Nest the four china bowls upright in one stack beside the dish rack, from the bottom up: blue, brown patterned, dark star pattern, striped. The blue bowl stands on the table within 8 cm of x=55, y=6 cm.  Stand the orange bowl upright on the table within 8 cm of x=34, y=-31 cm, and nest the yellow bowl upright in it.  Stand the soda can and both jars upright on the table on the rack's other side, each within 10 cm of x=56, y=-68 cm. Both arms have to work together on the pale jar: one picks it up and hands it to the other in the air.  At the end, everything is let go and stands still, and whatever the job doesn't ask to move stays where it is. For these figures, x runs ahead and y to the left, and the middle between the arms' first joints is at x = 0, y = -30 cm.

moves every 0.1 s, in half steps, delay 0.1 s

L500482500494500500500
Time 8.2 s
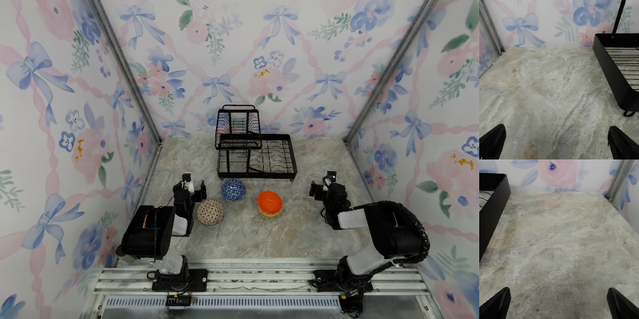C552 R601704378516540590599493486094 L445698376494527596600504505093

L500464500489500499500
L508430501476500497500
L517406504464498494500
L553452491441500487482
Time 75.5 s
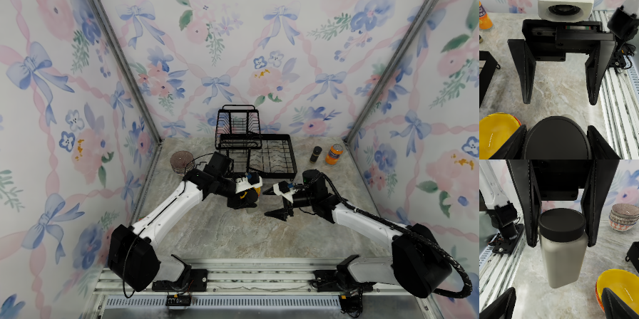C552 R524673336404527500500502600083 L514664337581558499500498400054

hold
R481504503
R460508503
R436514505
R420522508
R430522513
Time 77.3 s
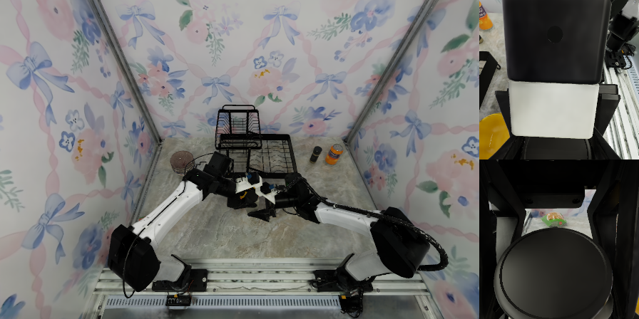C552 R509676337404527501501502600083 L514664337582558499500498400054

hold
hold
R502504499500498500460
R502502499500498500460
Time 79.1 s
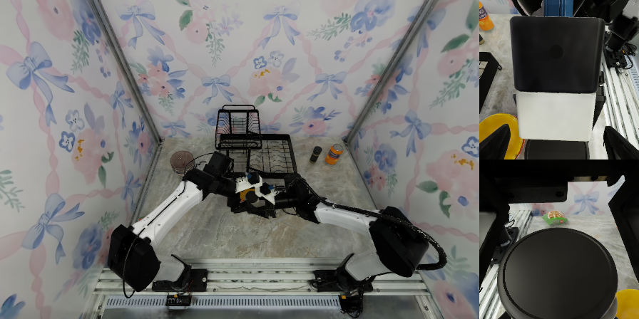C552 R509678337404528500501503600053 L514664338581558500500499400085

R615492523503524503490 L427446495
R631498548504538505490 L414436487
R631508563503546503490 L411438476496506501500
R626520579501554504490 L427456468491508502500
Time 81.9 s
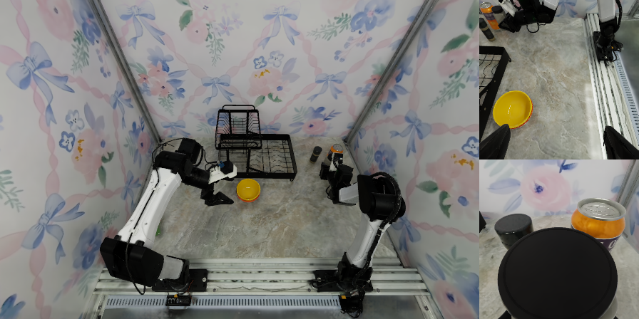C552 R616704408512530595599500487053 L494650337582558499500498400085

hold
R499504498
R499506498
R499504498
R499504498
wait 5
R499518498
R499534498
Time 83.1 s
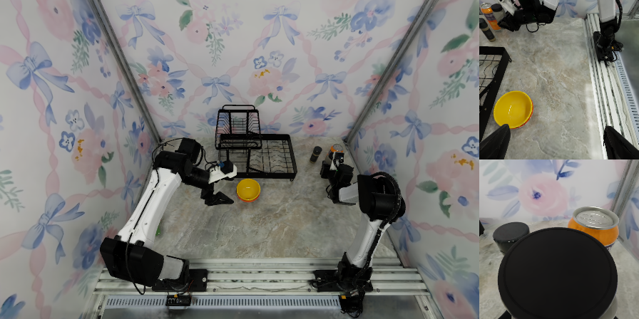C552 R616703409513528595599500486053 L494649337582558499500498400085

R500548500
R500550500
R500534500
R498520501507500499490
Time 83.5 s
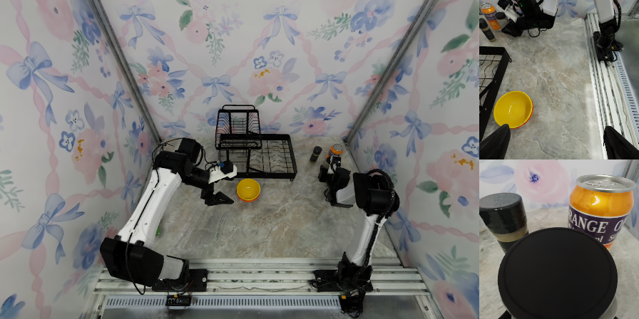C552 R616713408513532594599500486053 L494649337582558499500498400085

R500500503508500501490
R500492503507500499490
R500492500
R500492500
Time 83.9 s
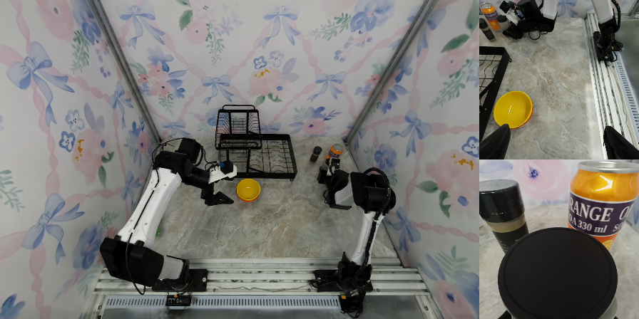C552 R616715408513530594599500486053 L494649337582558499500498400085

R500494500
R500494500
R500496500
hold
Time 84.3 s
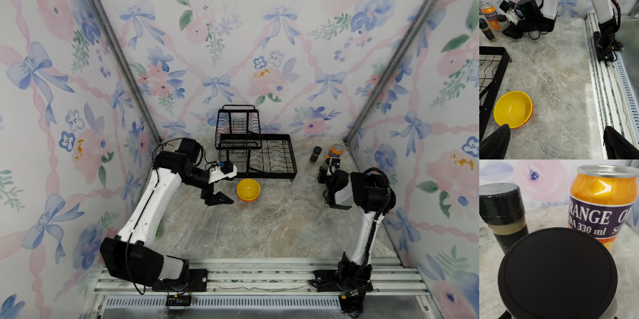C552 R616714409513529595599500486053 L494649337582558499500498400085

hold
hold
hold
hold
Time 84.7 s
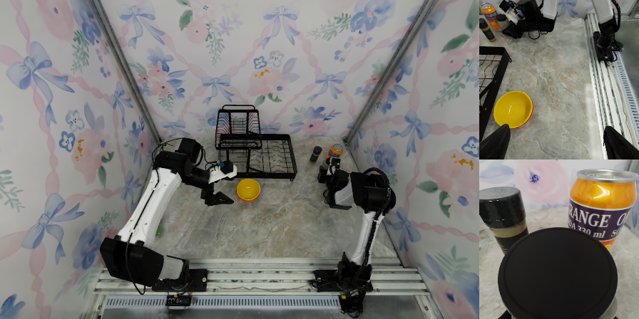C552 R617714409513528595599500486053 L494649337582558499500498400085

R499502498498500501532
R499502498498500501532
R499504498498500501528
R499512496
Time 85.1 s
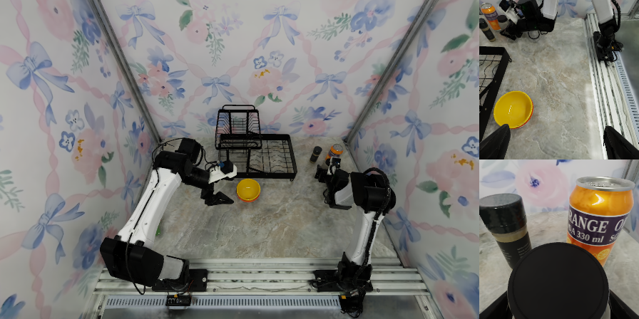C552 R617712409513526596599500486083 L494649337582558499500498400085

R499516496493500501500
R499516496493500501500
R499516496493500501500
R497504481493500501500
R495492467
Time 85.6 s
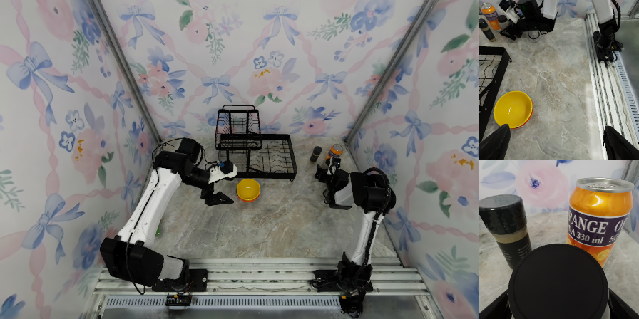C552 R617712409513526596599500486084 L494649337582558499500498400085

R492464438
R489432420
R487410411
R487408411
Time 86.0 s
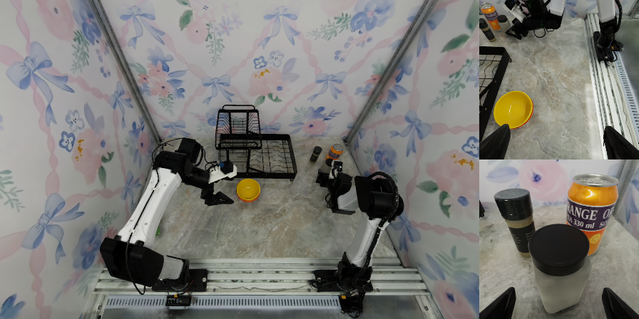C552 R615708399513530595599500486084 L494649337582558499500498400085

R488436425
R492464438
R494494463493500501500
R496512477491500502500
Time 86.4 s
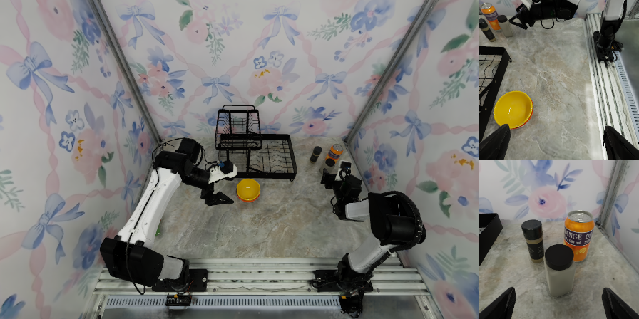C552 R614694389513524596599500486084 L494649337582558499500498400085

R498518486493500501500
R498514489
R499510490
R498508491
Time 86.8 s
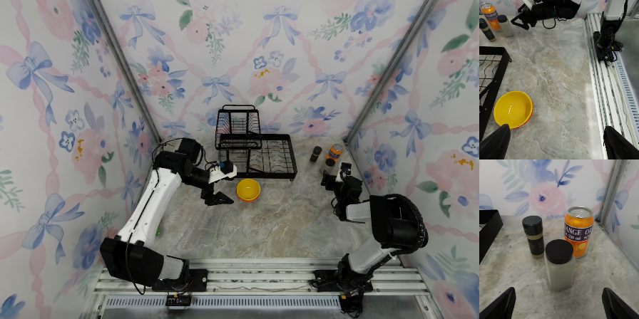C552 R613695387513527595599500486084 L494649337582558499500498400085

R499506493
R499502496
hold
R500494500
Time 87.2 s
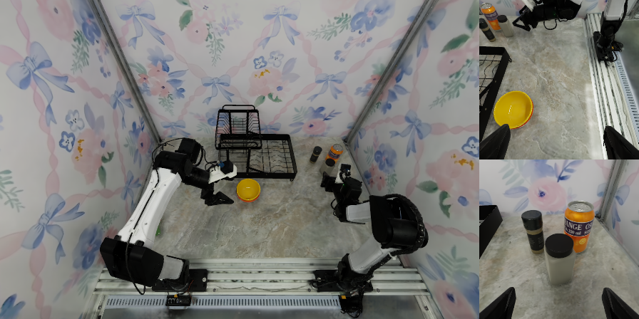C552 R613696386513528595599500486084 L494649337582558499500498400085

R500494500
hold
hold
hold
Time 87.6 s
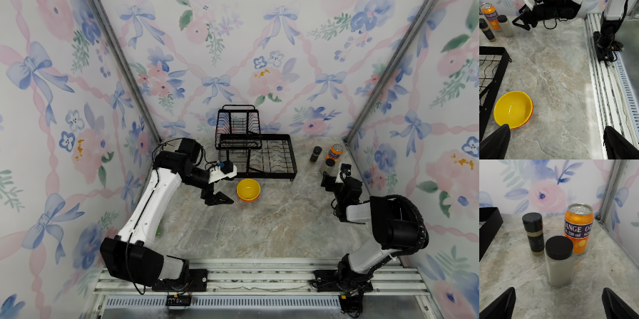C552 R613695386513527595599500486084 L494649337582558499500498400085

hold
hold
hold
hold
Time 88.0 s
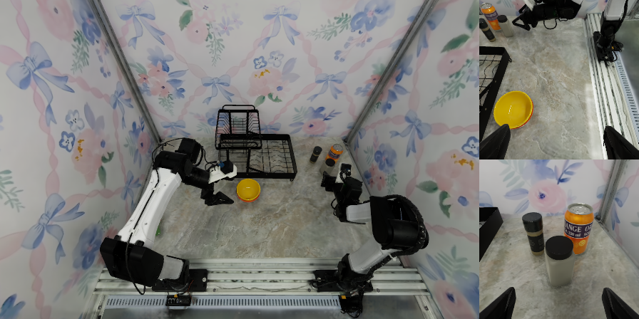C552 R613696386513528595599500486084 L494649337582558499500498400085

hold
hold
hold
hold
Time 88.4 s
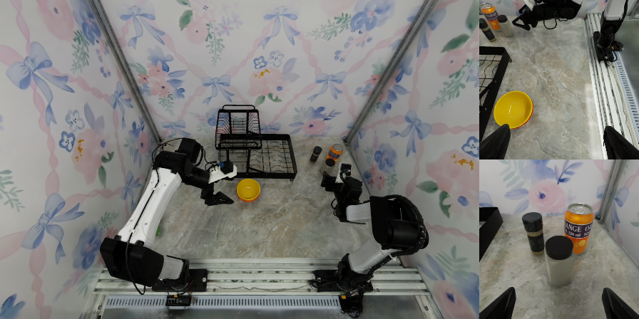C552 R613696386513528595599500486084 L494649337582558499500498400085

hold
hold
hold
hold
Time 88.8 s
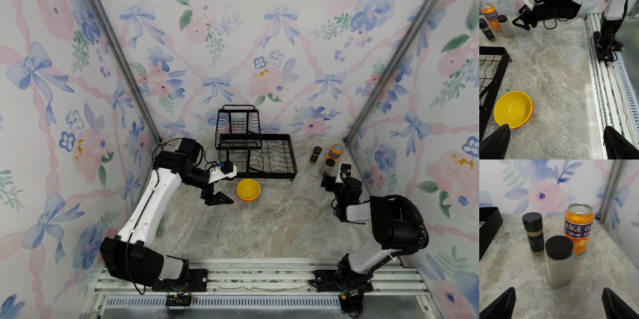C552 R613696386513528595599500486084 L494649337582558499500498400085

done
